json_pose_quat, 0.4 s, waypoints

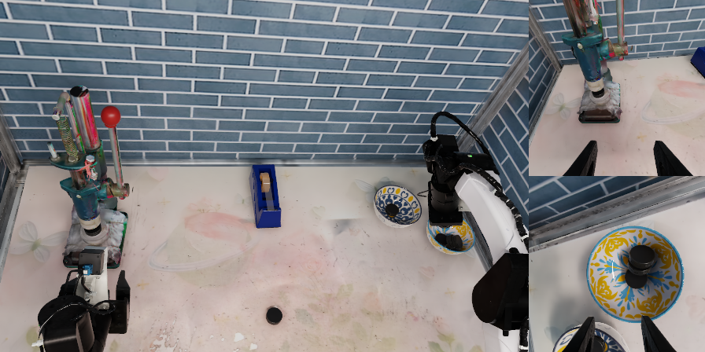R 506 -416 103, 12 -47 -87, -95 19 -24, 44. L 350 320 181, 92 -7 -38, -8 -100 -3, 54. Camera 3 194 888, 61 -19 -77, -12 -98 14
{"right": {"position": [0.506, -0.416, 0.103], "rotation": [0.098, 0.592, -0.766, 0.230], "gripper": 0.044}, "left": {"position": [0.350, 0.320, 0.181], "rotation": [0.009, 0.829, -0.045, 0.558], "gripper": 0.054}}

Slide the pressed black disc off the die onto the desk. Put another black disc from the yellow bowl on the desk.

{"right": {"position": [0.486, -0.437, 0.083], "rotation": [0.141, 0.549, -0.798, 0.205], "gripper": 0.043}, "left": {"rotation": [0.010, 0.829, -0.045, 0.557]}}
